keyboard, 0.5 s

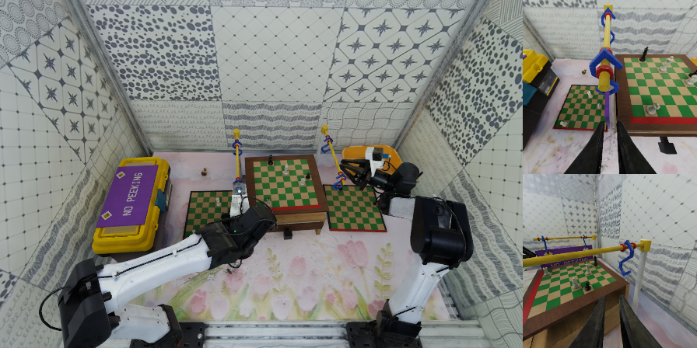R 283 647 566, -88 -5 48, 48 0 88, 17. L -53 649 395, -6 50 86, 100 2 6, 15. Camera 879, 1 78 63, 100 -1 0

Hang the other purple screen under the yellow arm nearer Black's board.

L> d1
